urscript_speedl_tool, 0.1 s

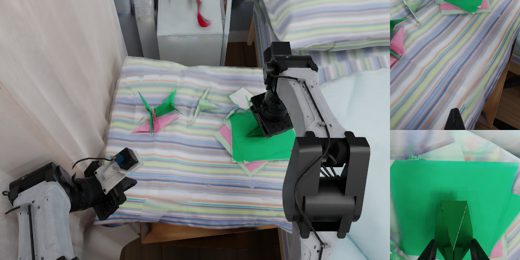R 179 748 369, 0 100 1, 36 1 -93, 38. L -135 697 210, 60 71 38, 53 0 -85, 0. Camera 793, 0 90 44, 100 0 0

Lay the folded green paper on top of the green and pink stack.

speedl(in_tool([0.001, -0.002, 0.010, 0.00, 0.00, 0.00]), a=5) # right
rq_move(157) # right
speedl(in_tool([0.000, 0.000, 0.000, 0.00, 0.00, 0.00]), a=5) # left
rq_move(255) # left
